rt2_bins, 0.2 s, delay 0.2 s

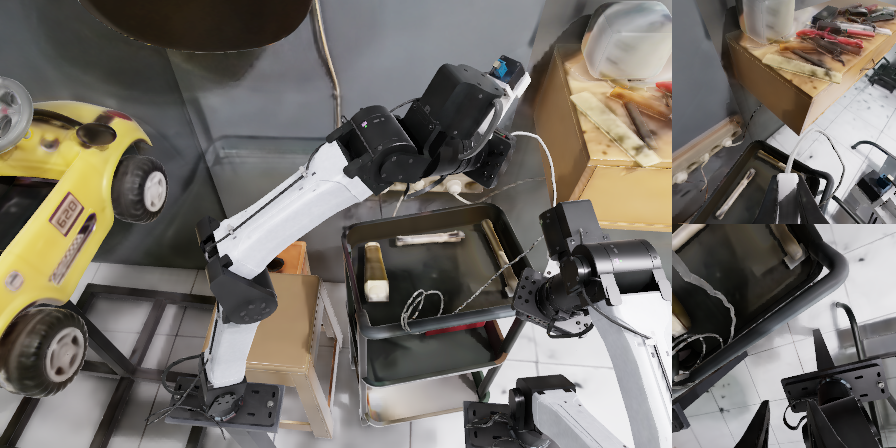R 117 -242 203, 25 8 -96, -32 -93 -16, 29. L 268 -169 416, 62 -63 -47, -70 -72 4, 13. Camera -247 -16 887, 60 11 -79, 10 -99 -6

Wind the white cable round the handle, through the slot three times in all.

0 135 134 129 135 135 116 175 124 137 110 132 133 141 255
